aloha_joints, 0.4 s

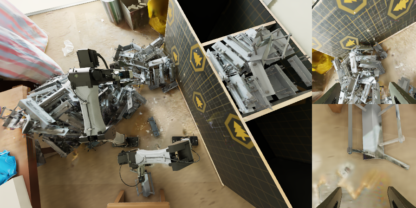R joints 99 109 77 -61 -33 -92, -144 86 83, -53 -13 -84, -20 98 -3, 71. L joints 6 100 125 -85 55 92, 363 129 392, 37 -78 -51, -85 -6 -52, 73. Camera 68 6 887, 26 -2 -97, -1 -100 1
[0.101, 1.751, 2.184, -1.486, 0.952, 1.607, 0.79, 1.735, 1.904, 1.351, -1.070, -0.570, -1.610, 0.77]

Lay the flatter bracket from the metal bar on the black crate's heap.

[0.101, 1.751, 2.184, -1.486, 0.952, 1.607, 0.80, 1.790, 1.975, 1.273, -0.846, -0.710, -1.563, 0.77]
